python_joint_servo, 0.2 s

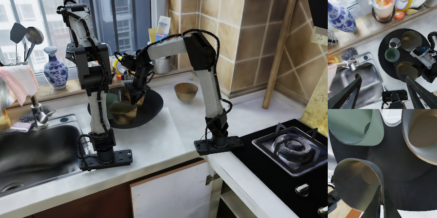R joints 49 108 87 -54 -10 18, 252 96 305, 4 30 -95, 53 -82 -24, 5. L joints 12 77 98 -83 7 18, 279 271 505, 47 -1 -88, -12 -99 -5, 92. Camera -756 150 898, 83 -16 -53, -19 -98 0
right.servo_j([0.848, 1.883, 1.515, -0.949, -0.169, 0.315])
right.gripper.move(0.005)
left.servo_j([0.215, 1.348, 1.710, -1.451, 0.114, 0.322])
left.gripper.move(0.092)

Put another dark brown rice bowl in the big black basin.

right.servo_j([0.847, 1.867, 1.551, -0.926, -0.177, 0.333])
right.gripper.move(0.000)
left.servo_j([0.215, 1.348, 1.710, -1.451, 0.114, 0.320])
left.gripper.move(0.094)
